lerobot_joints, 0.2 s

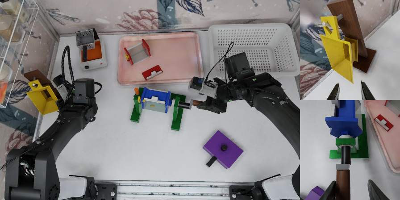R joints 19 89 69 -46 -31 -53, 308 -108 168, 14 61 -78, 98 -21 2, 49. L joints -4 84 43 -13 -55 -26, 327 418 142, 39 79 -47, 75 -57 -34, 32. Camera -11 7 905, 40 8 -91, 2 -100 -8
{"right_j1.pos": 19.2, "right_j2.pos": 89.5, "right_j3.pos": 68.7, "right_j4.pos": -46.0, "right_j5.pos": -31.4, "right_j6.pos": -53.2, "right_grip.pos": 52, "left_j1.pos": -3.6, "left_j2.pos": 84.1, "left_j3.pos": 43.1, "left_j4.pos": -12.9, "left_j5.pos": -55.1, "left_j6.pos": -26.1, "left_grip.pos": 34}

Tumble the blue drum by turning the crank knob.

{"right_j1.pos": 15.6, "right_j2.pos": 82.7, "right_j3.pos": 70.5, "right_j4.pos": -54.9, "right_j5.pos": -33.4, "right_j6.pos": -52.9, "right_grip.pos": 53, "left_j1.pos": -3.6, "left_j2.pos": 84.1, "left_j3.pos": 43.1, "left_j4.pos": -12.9, "left_j5.pos": -55.1, "left_j6.pos": -26.1, "left_grip.pos": 34}
